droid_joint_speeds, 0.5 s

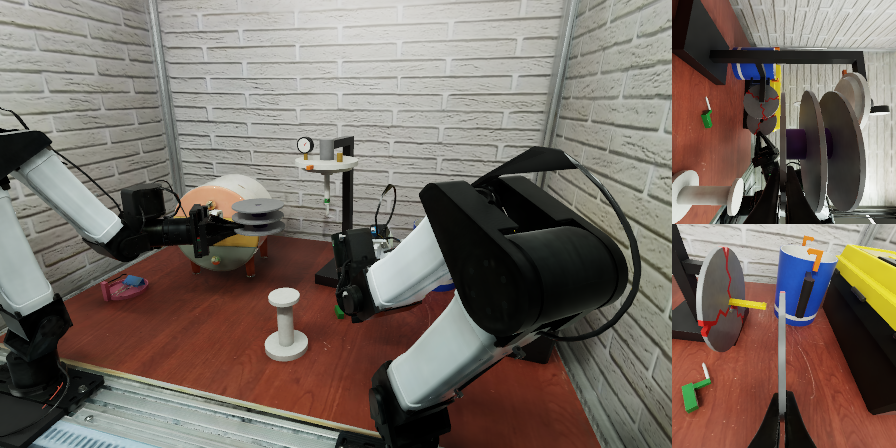R joints 36 57 13 15 44 12, 286 -241 119, 91 -18 -36, -14 -98 15, 4. L joints -14 82 24 58 49 -90, 307 92 202, 44 -90 -1, 2 0 100, 4. Camera -350 -300 462, 92 24 -32, 25 -97 0

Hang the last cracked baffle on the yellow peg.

[-0.16, 0.25, 0.10, 0.09, -0.15, 0.02, 1.00, 0.00, 0.00, 0.00, 0.00, 0.00, 0.00, 1.00]
